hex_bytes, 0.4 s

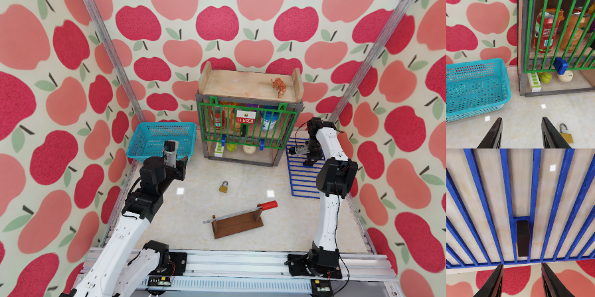R 472 793 564, 26 97 2, 12 -5 99, 43. L -165 582 416, 25 34 91, 97 0 -26, 41. Camera 867, 0 78 62, 100 0 0

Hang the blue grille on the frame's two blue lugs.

7FC7FE8008008188038CF8008008008008008008E0
